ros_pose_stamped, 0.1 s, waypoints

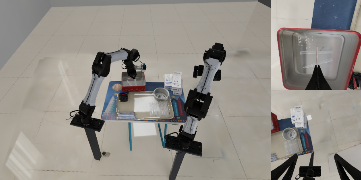R 275 -356 311, 49 -2 -87, 1 -100 2, 95. L 450 119 76, 16 -18 -97, -92 -39 -8, 1. Camera -599 -182 953, 71 19 -68, 26 -96 0
right_pose: {position: {x: 0.2749, y: -0.3556, z: 0.3112}, orientation: {x: 0.968, y: 0.005, z: 0.251, w: 0.009}}
right_gripper: {position: 0.0946}
left_pose: {position: {x: 0.4497, y: 0.1192, z: 0.0758}, orientation: {x: 0.827, y: -0.549, z: 0.117, w: 0.033}}
left_gripper: {position: 0.0015}

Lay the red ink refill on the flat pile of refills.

right_pose: {position: {x: 0.2748, y: -0.3556, z: 0.3113}, orientation: {x: 0.968, y: 0.005, z: 0.251, w: 0.009}}
left_pose: {position: {x: 0.4451, y: 0.1215, z: 0.0883}, orientation: {x: 0.826, y: -0.549, z: 0.125, w: 0.029}}
left_gripper: {position: 0.0000}
